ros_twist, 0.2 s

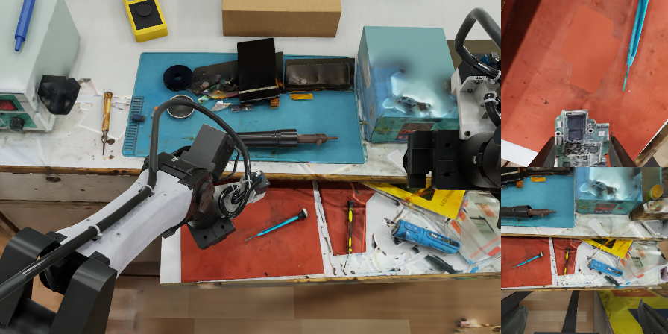R 278 -253 314, 46 0 -89, 1 -100 1, 92. L 287 50 47, 9 -17 -98, -87 -49 0, 43. Camera 6 -2 837, 45 -1 -89, 0 -100 1

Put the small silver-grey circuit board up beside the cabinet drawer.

right_twist: {linear: {x: 0.002, y: 0.024, z: -0.037}, angular: {x: 0.00, y: 0.03, z: 0.34}}
right_gripper: {position: 0.092}
left_twist: {linear: {x: 0.037, y: 0.023, z: 0.042}, angular: {x: 0.00, y: -0.02, z: 0.00}}
left_gripper: {position: 0.000}
